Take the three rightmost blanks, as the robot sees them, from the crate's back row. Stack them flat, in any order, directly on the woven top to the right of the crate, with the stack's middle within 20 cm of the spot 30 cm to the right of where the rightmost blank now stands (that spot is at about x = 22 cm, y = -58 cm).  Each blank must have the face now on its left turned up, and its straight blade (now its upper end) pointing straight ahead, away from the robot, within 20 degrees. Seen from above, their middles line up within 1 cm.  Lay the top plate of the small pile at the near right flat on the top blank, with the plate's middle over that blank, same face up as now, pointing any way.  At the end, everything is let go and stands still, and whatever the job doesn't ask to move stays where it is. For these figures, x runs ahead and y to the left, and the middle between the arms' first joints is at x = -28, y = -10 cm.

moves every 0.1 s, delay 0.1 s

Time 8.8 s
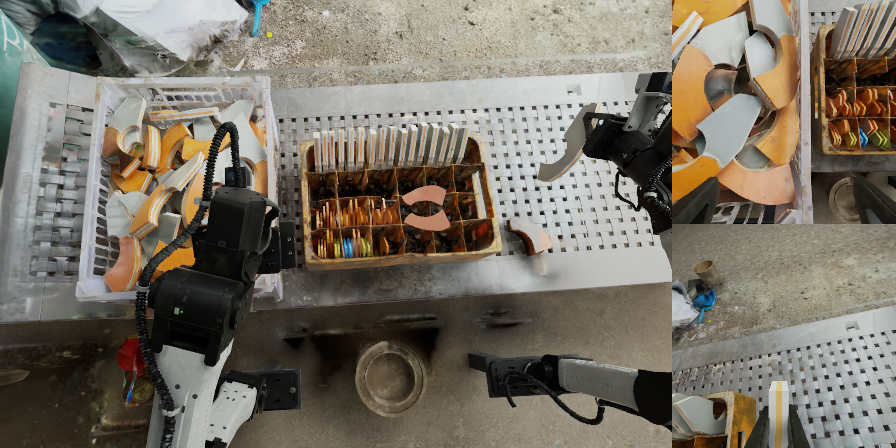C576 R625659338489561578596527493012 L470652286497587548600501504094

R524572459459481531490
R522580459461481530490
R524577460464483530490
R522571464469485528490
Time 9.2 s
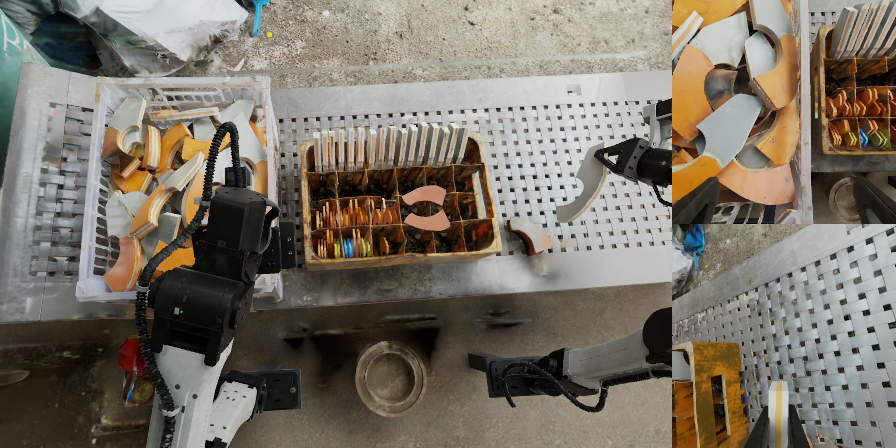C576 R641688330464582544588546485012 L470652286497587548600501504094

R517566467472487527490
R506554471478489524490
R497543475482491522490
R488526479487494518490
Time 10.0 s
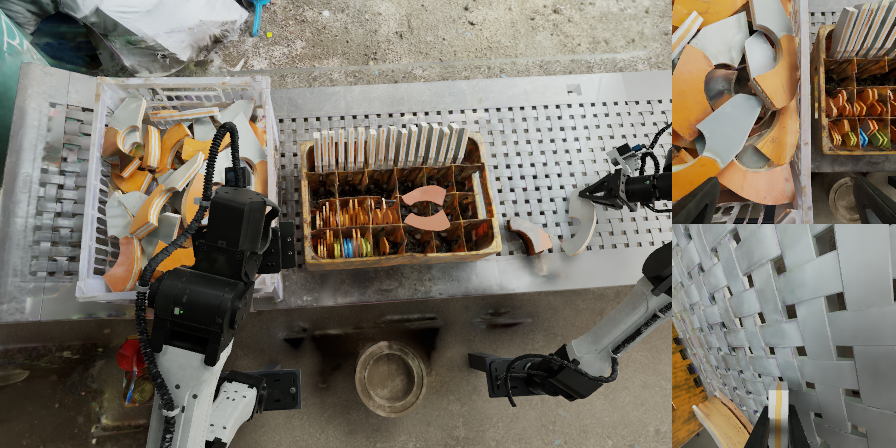C576 R651721322443581514578559477012 L470652286497587548600501504094

R485506492495498509517
R490502491496498508534
R494494490496499508521
R501489488496499507531
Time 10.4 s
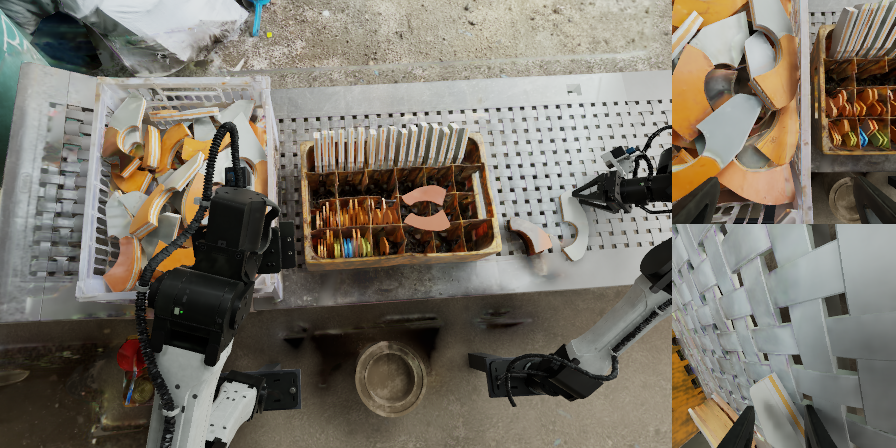C576 R650723323440579514576561478047 L470652286497587548600501504094

R508490485495499505521
R506482483494499504522
R500475479493499504511
R491468477493496498508
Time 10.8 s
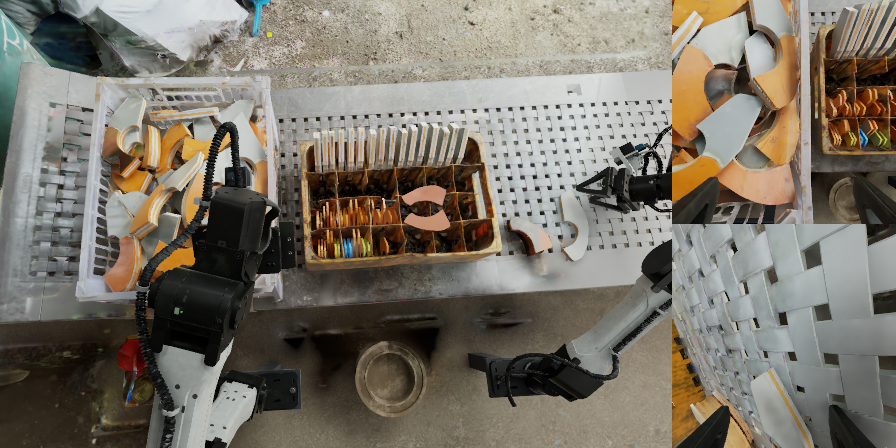C576 R655720323443581515578559479077 L470652286497587548600501504094

R485462477493494493500
R480459472495490477500
R476458470498486464500
R478465474500486459500
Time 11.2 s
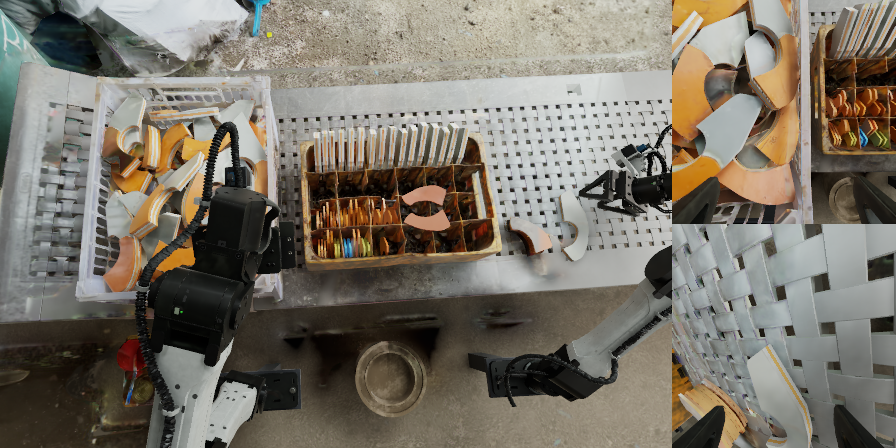C576 R651715316458591506589542485079 L470652286497587548600501504094

R490474484502487458500
R504495491501493468500
R510512492499497477500
R510510493499501486500
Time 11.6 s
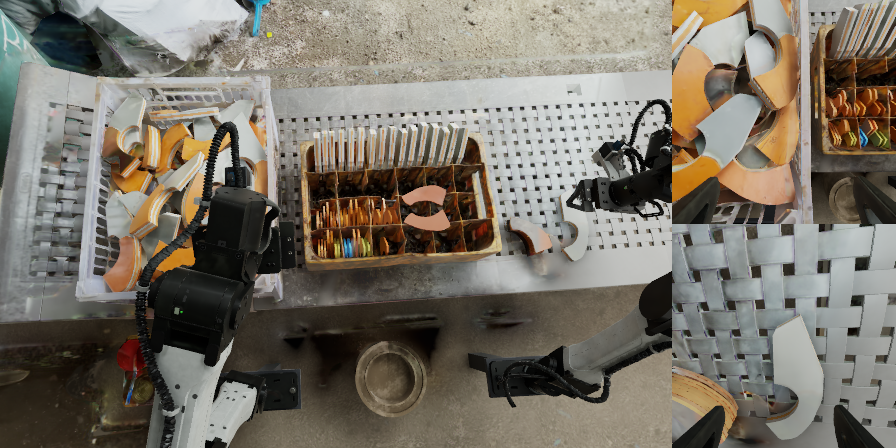C576 R646713314492600506600508501079 L470652286497587548600501504094

R507500494499502492500
R503490496500502496500
R499488495
R496488493
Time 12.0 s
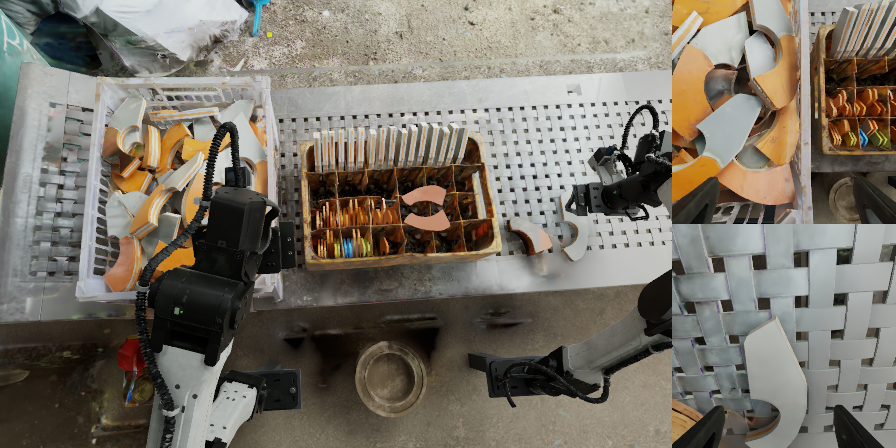C576 R650716314499600506600501499079 L470652286497587548600501504094

R495488492
R495488493
R495490493
R496494493
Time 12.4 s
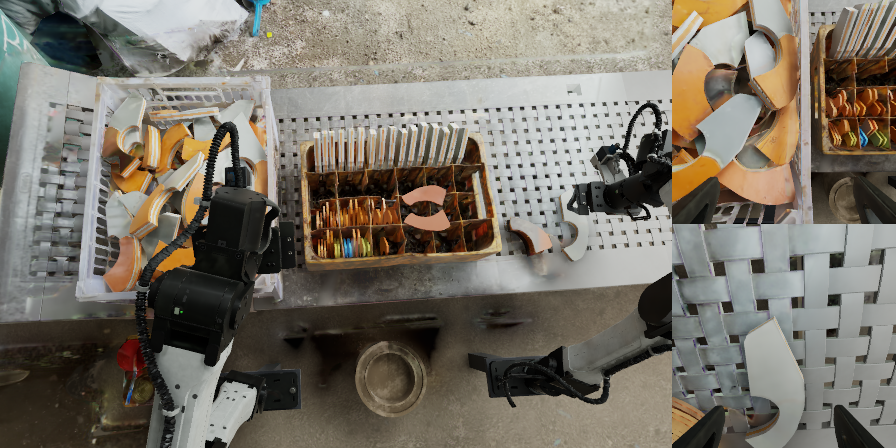C576 R649714313500600506600500499079 L470652286497587548600501504094

R497498495
R498499498
hold
R500499502
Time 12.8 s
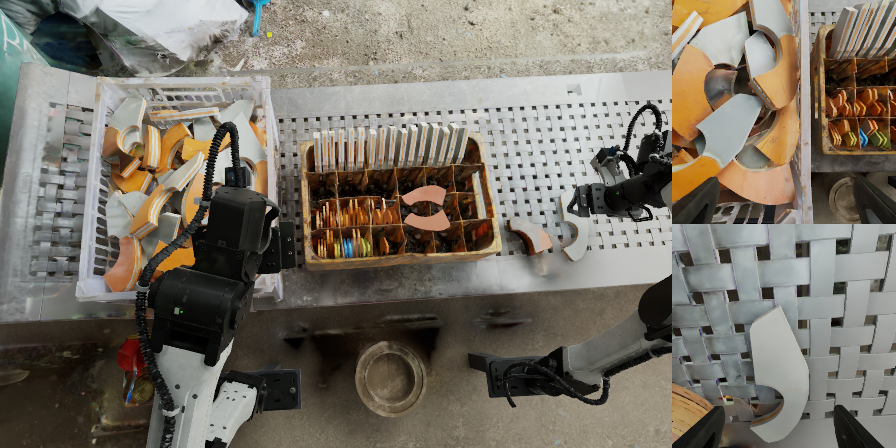C576 R648713311499600504600501498079 L470652286497587548600501504094

R501499503
R501499503
R501500502
hold
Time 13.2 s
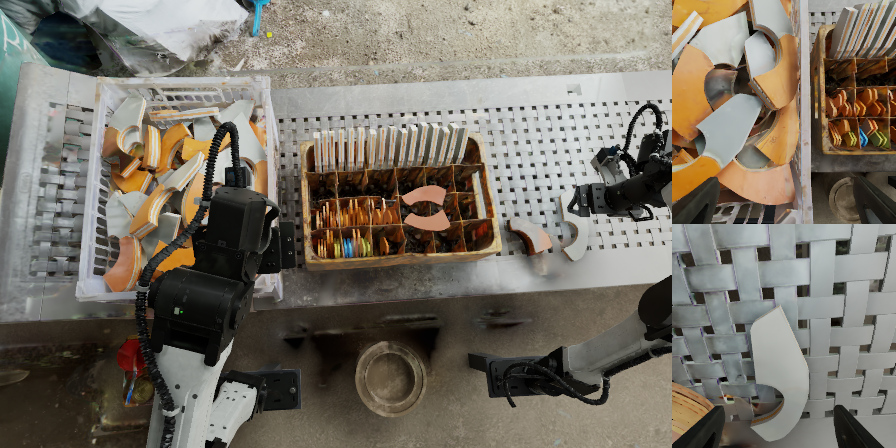C576 R649713312499600504600501498079 L470652286497587548600501504094

hold
R498481509515499501490
R495462516528499501490
R491437524546498501479
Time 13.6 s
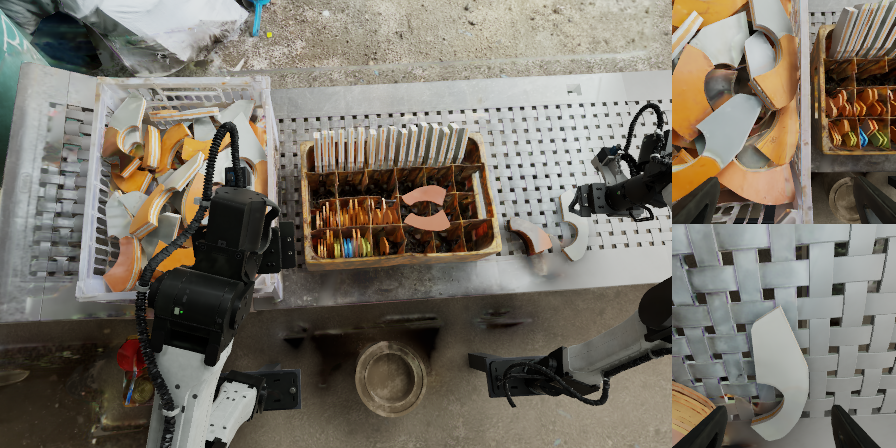C576 R648710312499599511600501499070 L470652286497587548600501504094

R489422535558498501484
R489424543561497502479
R488429549561497502487
R482448550551497502487
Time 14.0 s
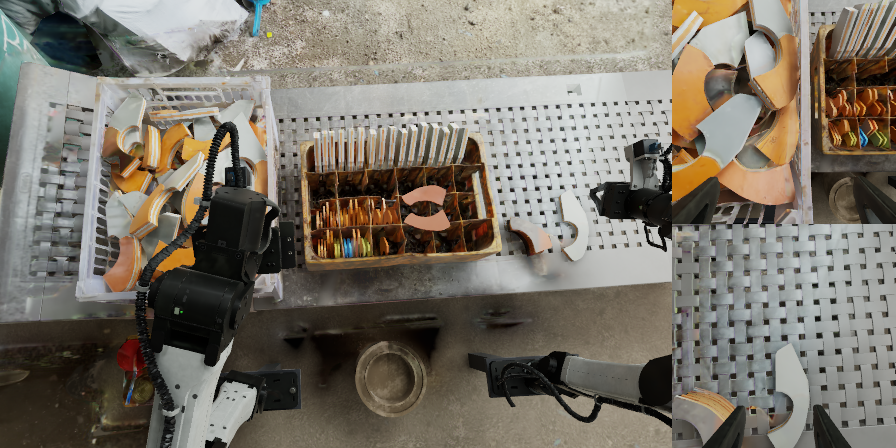C576 R643687318500580560600500500043 L470652286497587548600501504094

R476460547543497502494
R457466545537497501492
R441467542534497501495
R426466537532499500493
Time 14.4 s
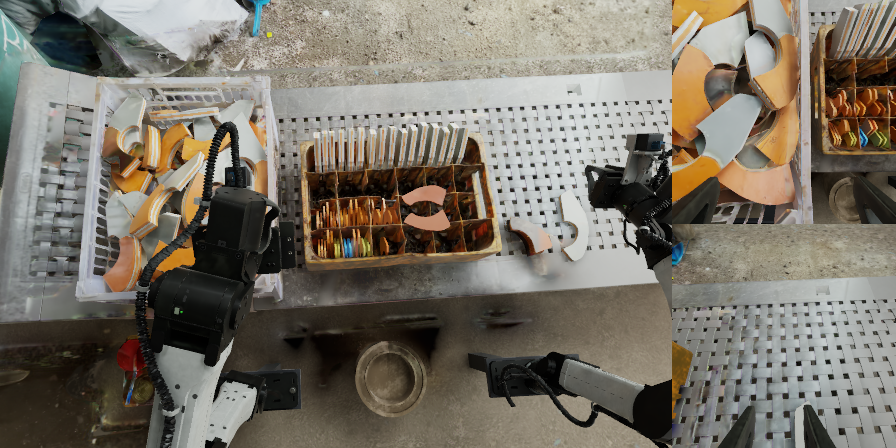C576 R629683328494558581600503505033 L470652286497587548600501504094

R424465535531503500495
R422467532529506500494
R423469530527509501500
R431478529523510502500
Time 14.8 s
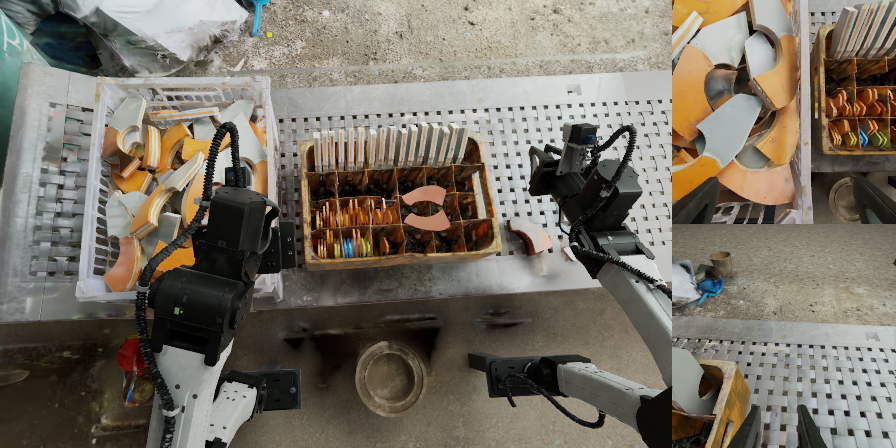C576 R597676336489539591599499513026 L470652286497587548600501504094

R437485527520511503500
R453480526520511503500
R462473525520511504500
R481476521518510505500
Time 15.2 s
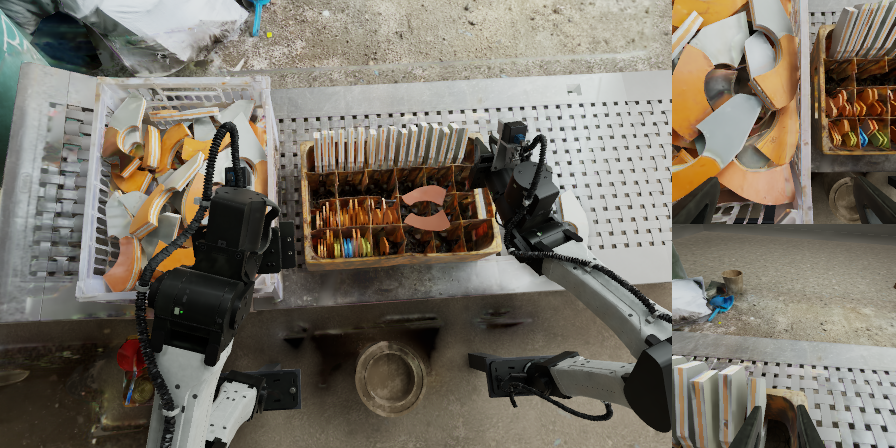C576 R574677341491530595599496511026 L470652286497587548600501504094

R493484518516509505500
R502494514513507504500
R502501512511505504500
R501501508509503503500
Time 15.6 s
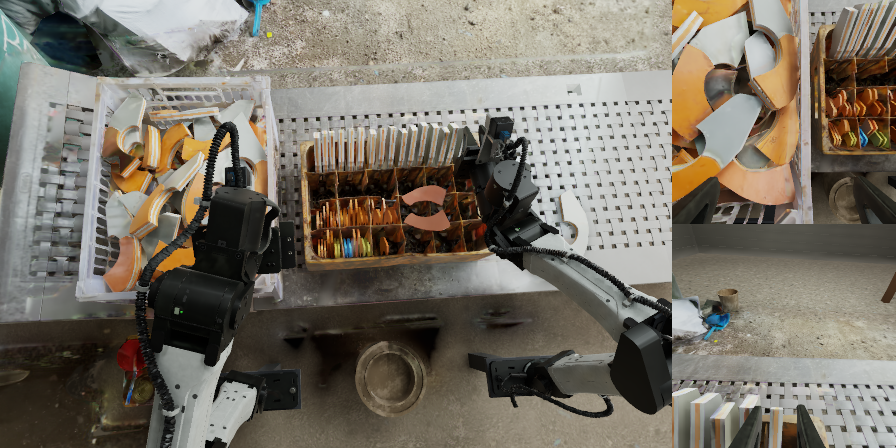C576 R572675344495522597600497506026 L470652286497587548600501504094

R501501505508503503500
R502501503506503502500
R502504503505502501500
R502507502503502501500
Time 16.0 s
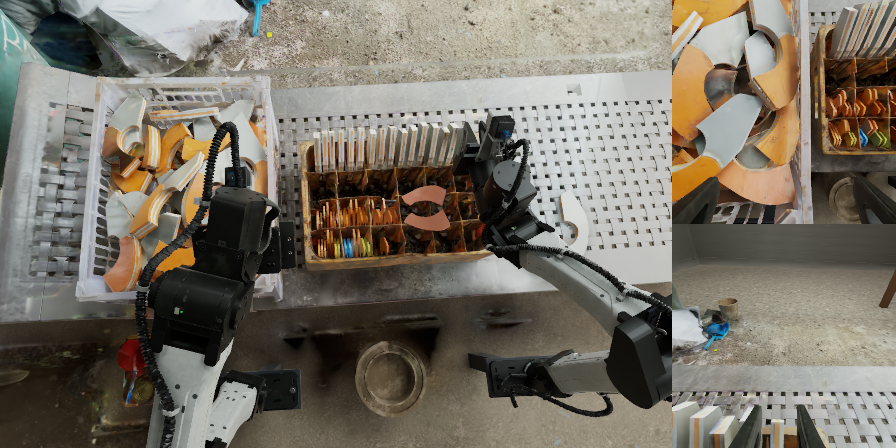C576 R572674345495518598600498505026 L470652286497587548600501504094

R501508502503502501500
R502507502503502500500
R501500502503501501500
R500494501504501501500
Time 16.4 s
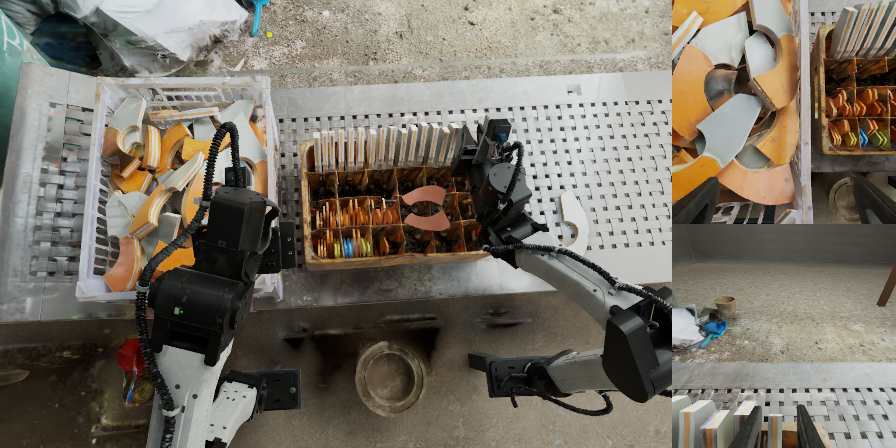C576 R572678346497518598600498503026 L470652286497587548600501504094

R500491501504500501500
R500495500
hold
hold
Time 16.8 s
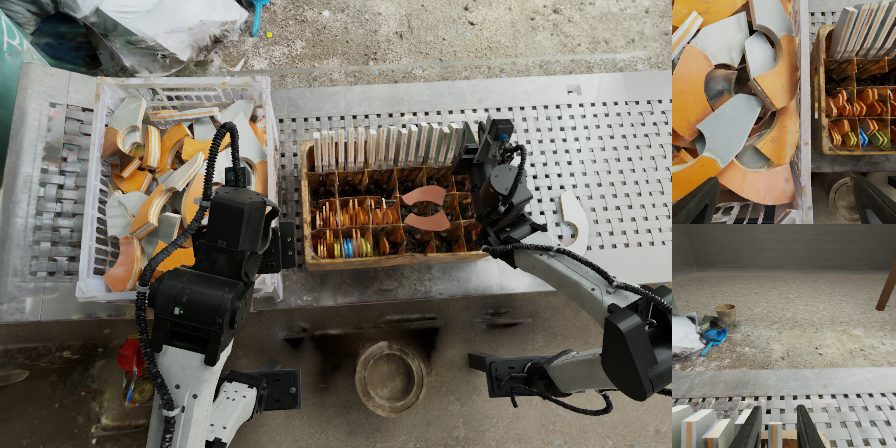C576 R572675346497514599600499503026 L470652286497587548600501504094

hold
hold
R500504500499500499494
R500507500499500500494
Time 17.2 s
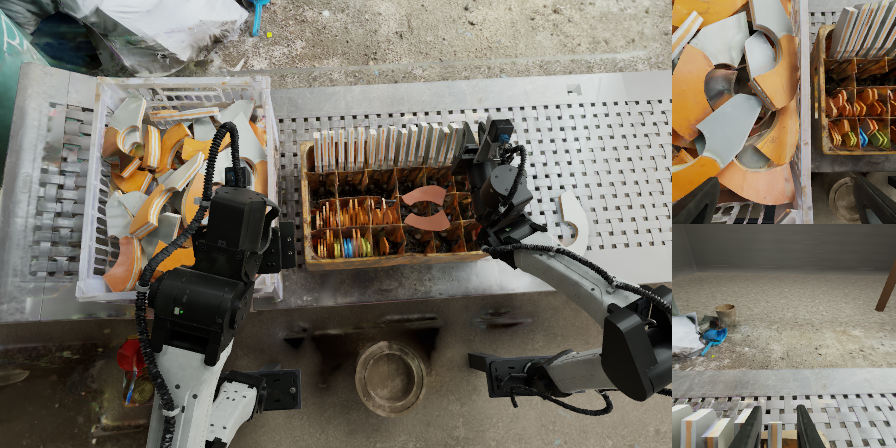C576 R572675346497514599600499503023 L470652286497587548600501504094

R500515500
R499523500
R499528501
R498527501
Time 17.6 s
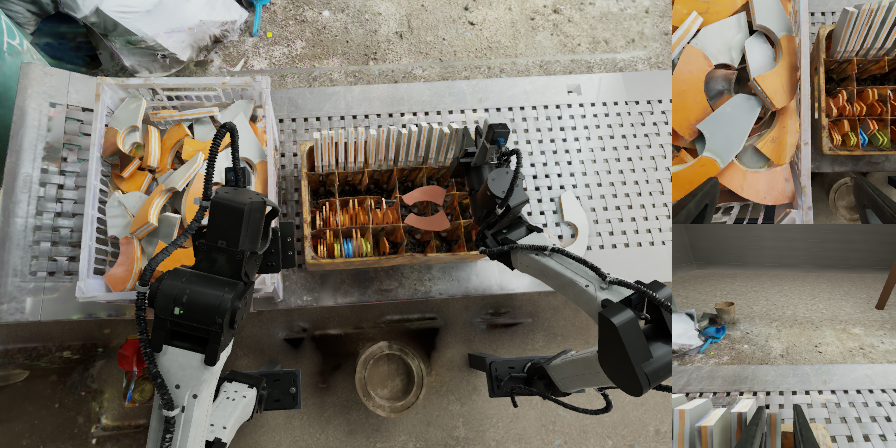C576 R573682345497516599600498503020 L470652286497587548600501504094

R498517501501500501494
R497510501502500502494
R497502501503500502500
R498500501
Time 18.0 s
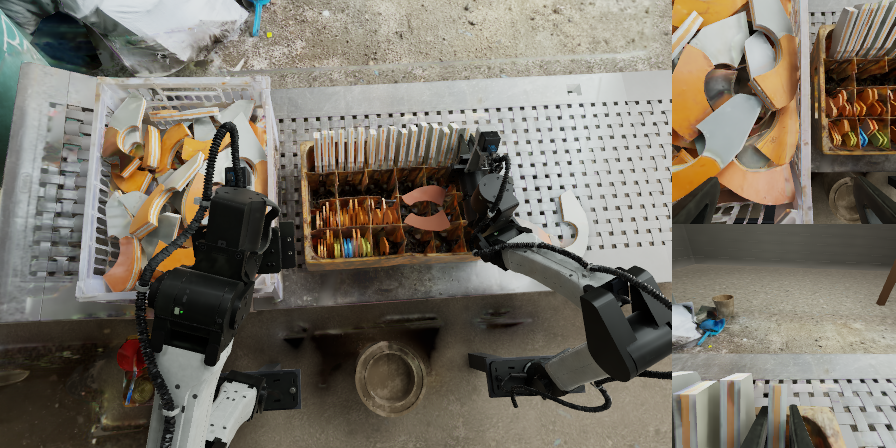C576 R572687346497516599600498503015 L470652286497587548600501504094

hold
hold
hold
R499502500
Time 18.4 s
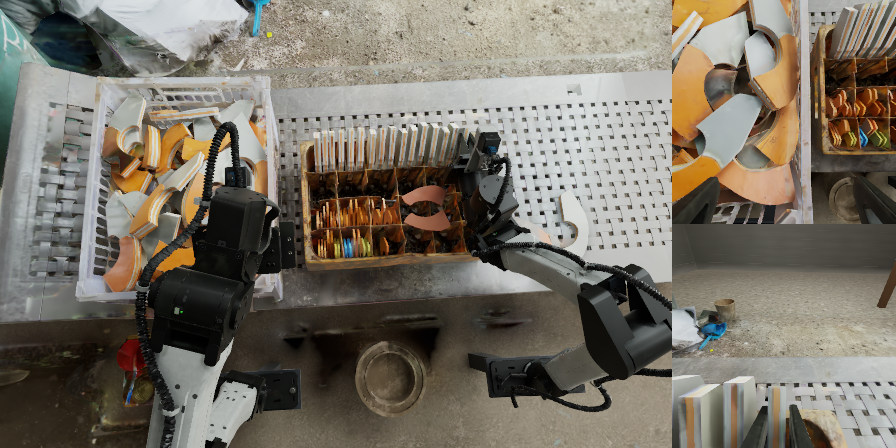C576 R572687346497514599600499503015 L470652286497587548600501504094

R500502500
hold
hold
hold
R500501500499500500485
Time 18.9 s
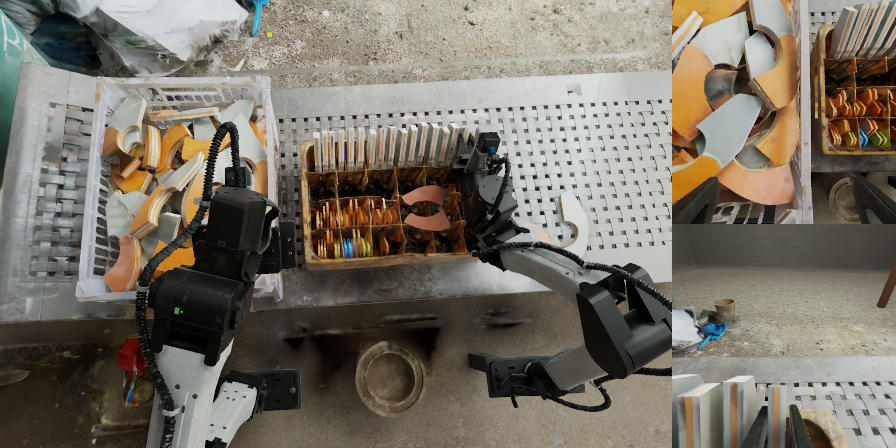C576 R572687346497515599600498503015 L470652286497587548600501504094

R500501500499500500485
R500500500499500500489
R500501500499500500489
R500501500499500500489
R504485500502500500490
R508469500505500500490
R507449500503500500490
R506430499501499500490
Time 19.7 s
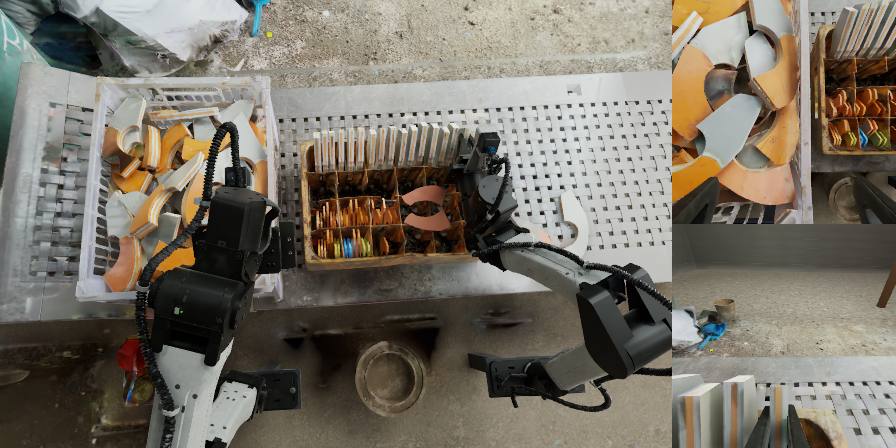C576 R572687346497516599600498503011 L470652286497587548600501504094

R504407499
R502392499503499502490
R502398499503499502490
R504411498501499502490
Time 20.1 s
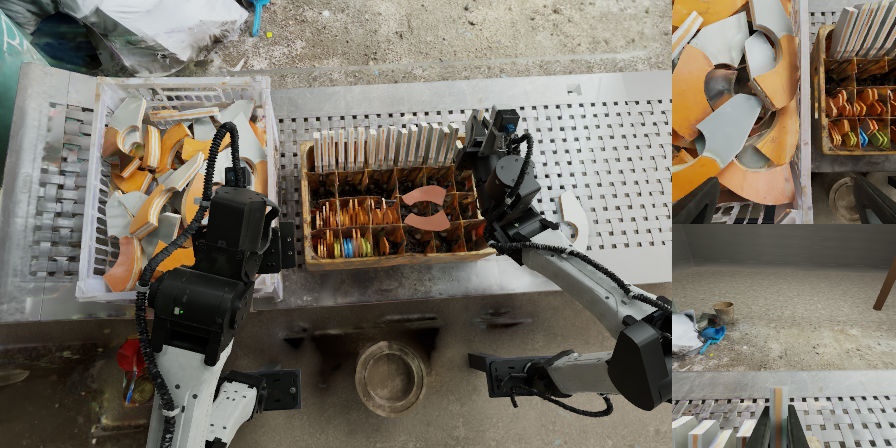C576 R572663347498517599600497503011 L470652286497587548600501504094

R515431497499499504490
R525446495496500506490
R542465491493501510490
R551474487492500514490
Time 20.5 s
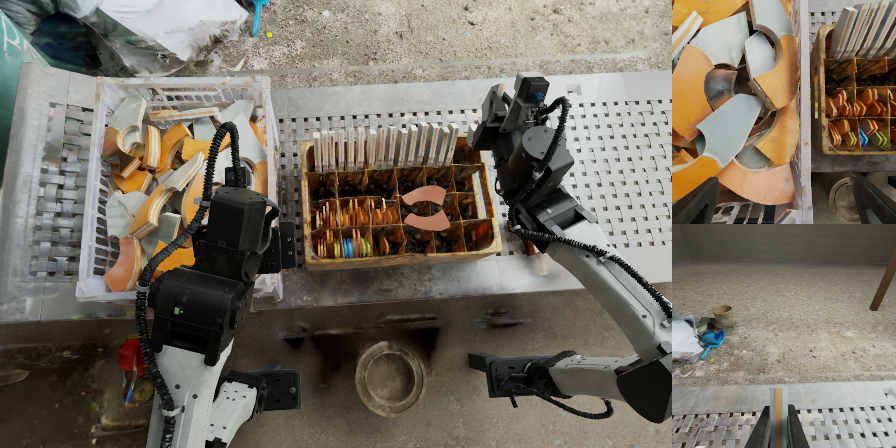C576 R578652348501523597600499500011 L470652286497587548600501504094

R562481478490500519490
R568485472489500522490
R573492465487500525490
R575503461485499527490
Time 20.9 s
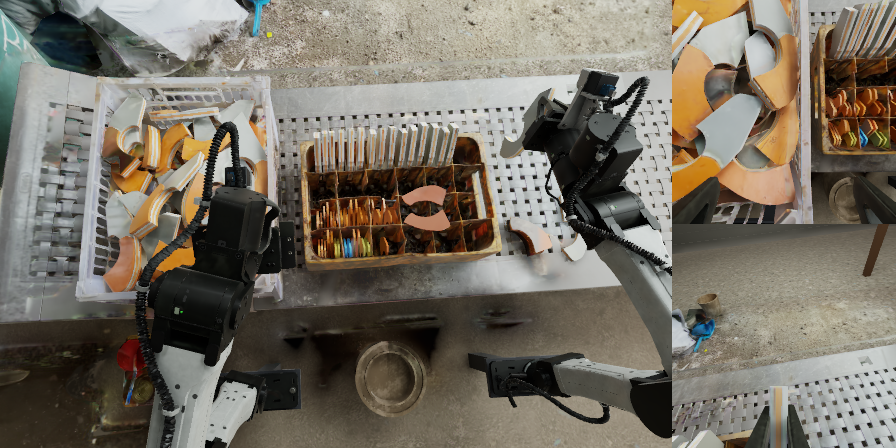C576 R604652343504537593598515490011 L470652286497587548600501504094

R573515459482498528490
R569523459480496529490
R558524462481495529490
R550520467484494528490
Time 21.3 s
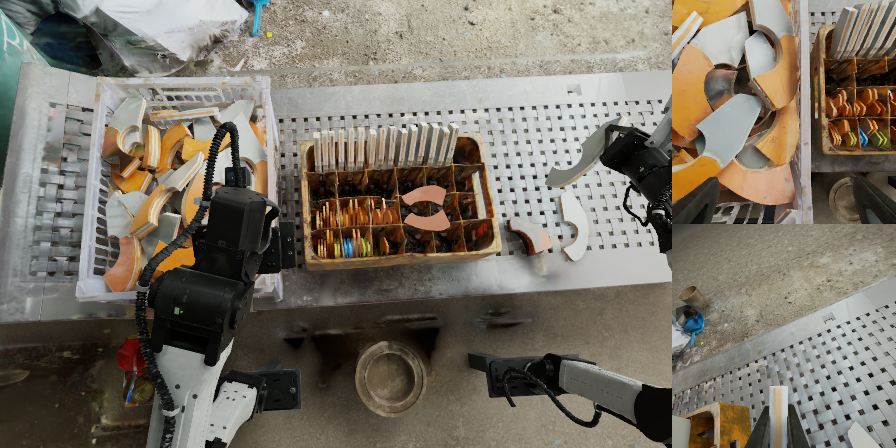C576 R636662331501558581590535473011 L470652286497587548600501504094

R546523476485493528490
R546531478485493527490
R550543477484494527490
R551550475484495528490
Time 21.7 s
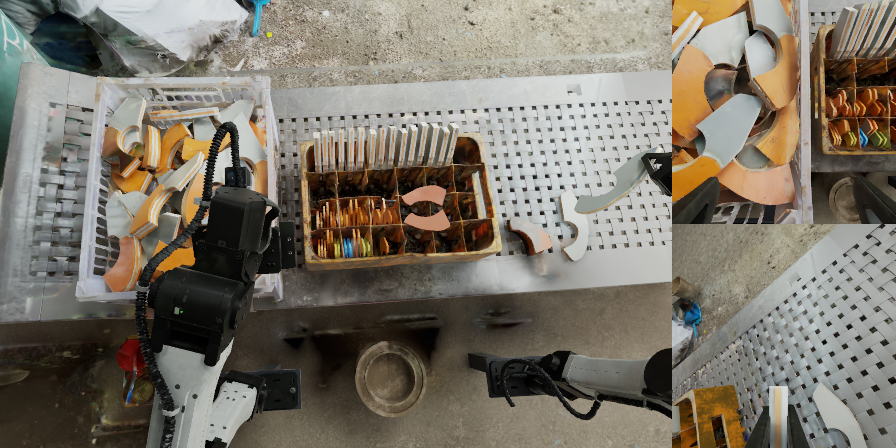C576 R659676324489572569577550460011 L470652286497587548600501504094

R549554476485495528490
R546556477485496528490
R537553479487496526490
R529550480488497525490
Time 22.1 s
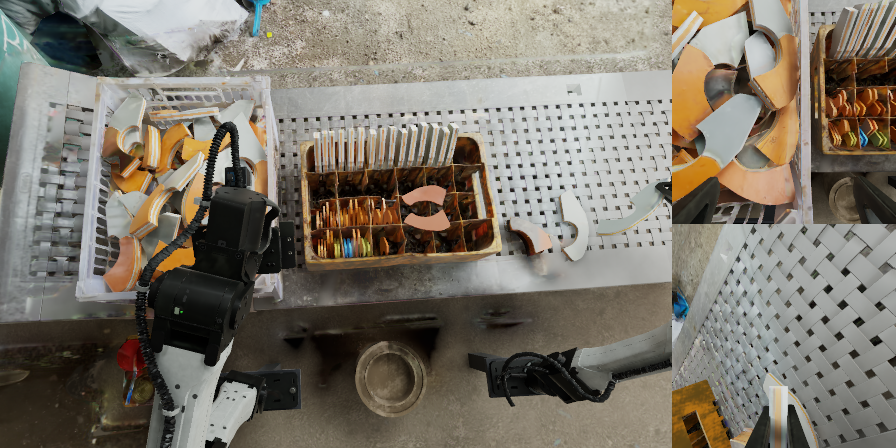C576 R683701318474580553562556446011 L470652286497587548600501504094

R514540483491497522490
R503533486493498521490
R491524490496498518490
R487518493498499516490
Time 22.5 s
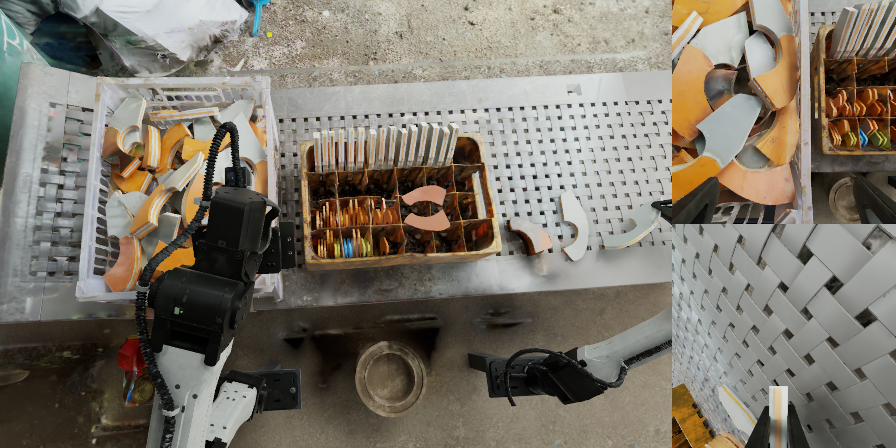C576 R691719314463582544555558439011 L470652286497587548600501504094

R485511496499500513490
R488513496499500511490
R489510498499499509517
R488509499500499509517
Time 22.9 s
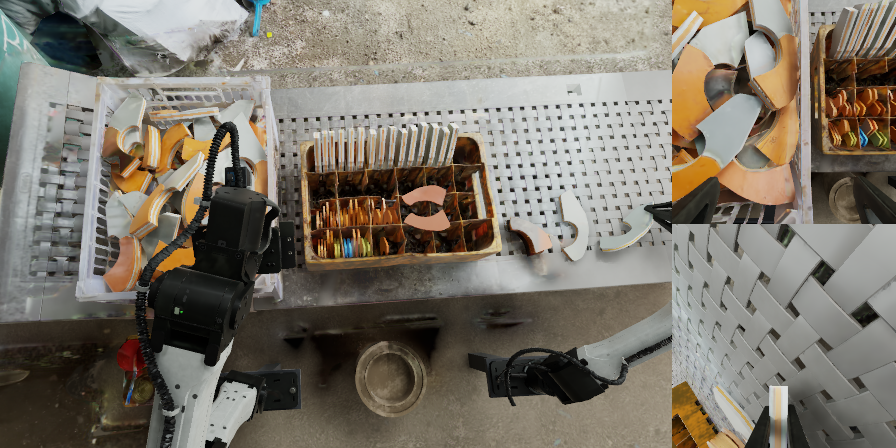C576 R690721314459580544551560438013 L470652286497587548600501504094

R492504496500499508535
R496495494501499506521
R500489489501499505531
R504490482499499505521
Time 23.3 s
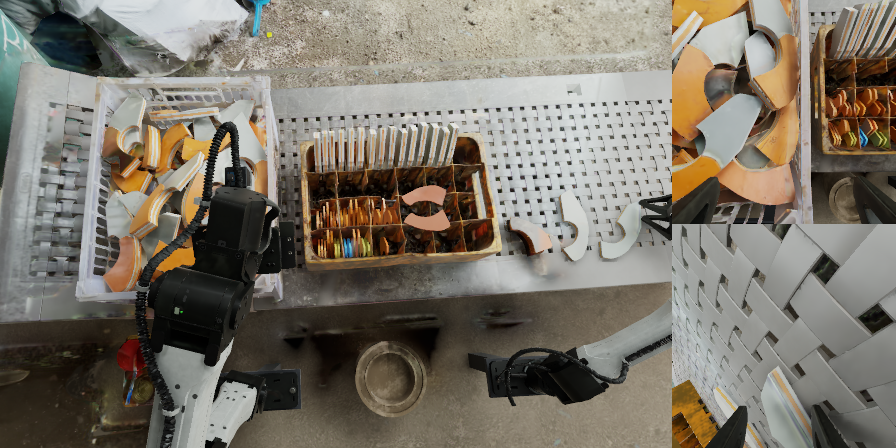C576 R689722315456578544550562440055 L470652286497587548600501504094

R503481481498499504521
R500474480496499504510
R491472483493497499512
R484473486490495494507
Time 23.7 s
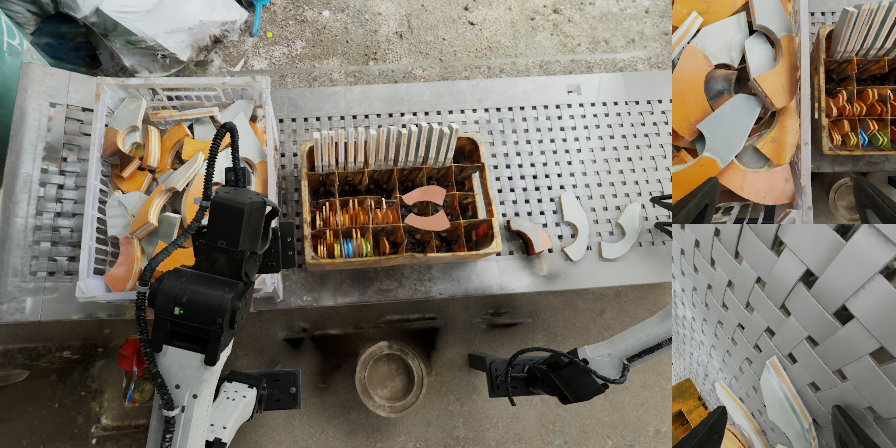C576 R693718312460580544552560439079 L470652286497587548600501504094

R475479484482490482511
R470477484477486469508
R475478487477485462508
R486481489478486459500
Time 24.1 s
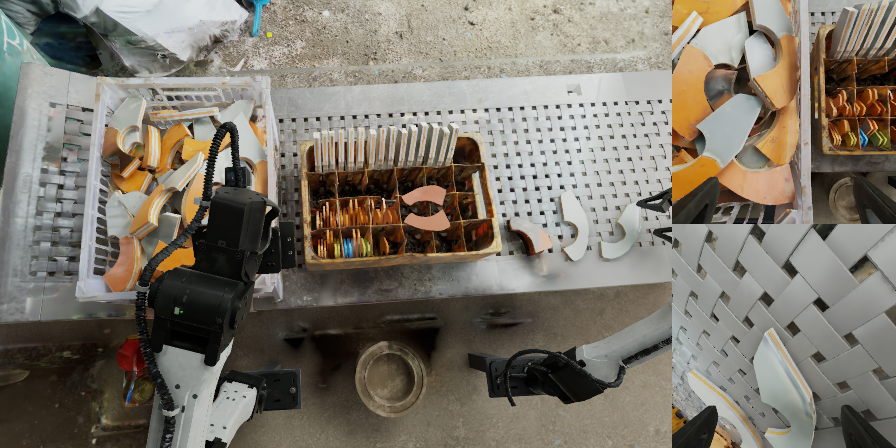C576 R683716308474595520572532439091 L470652286497587548600501504094

R502497489485492469500
R511511487489498479500
R514520488494501488500
R512522490497502492500
